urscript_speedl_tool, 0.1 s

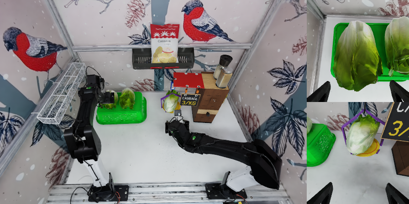R 120 712 462, -8 44 89, 100 -1 9, 86. L -309 663 600, -3 82 57, 100 0 6, 91. Camera 884, -1 75 66, 100 1 0

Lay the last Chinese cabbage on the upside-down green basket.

speedl(in_tool([0.000, 0.000, 0.000, 0.00, 0.00, 0.00]), a=5) # right
rq_move(19) # right
speedl(in_tool([-0.042, -0.001, -0.037, 0.00, -0.02, 0.00]), a=5) # left
rq_move(0) # left
